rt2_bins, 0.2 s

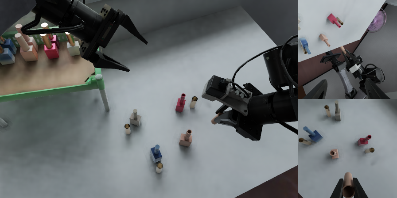R 247 -180 144, 28 47 -84, 91 -41 8, 17. L 341 18 261, -14 -78 -61, 56 -57 60, 63. Camera 24 13 627, 49 -5 -87, -6 -100 3

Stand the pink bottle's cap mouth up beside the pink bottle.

0 134 141 103 129 127 130 255 137 164 131 144 91 126 77
